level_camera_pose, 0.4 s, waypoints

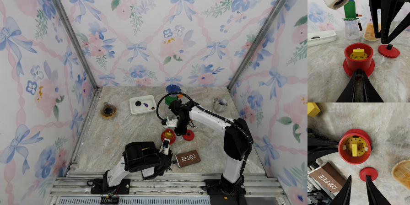R 160 790 400, -5 100 -2, 25 3 97, 32. L 87 850 353, 30 22 93, 95 0 -31, 13. Camera 879, 1 78 63, 100 -1 0
R540697350495600498525503597032 L522713338530522593595500469013

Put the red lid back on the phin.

R556697354463593502507501600040 L522713338530522593595500469000
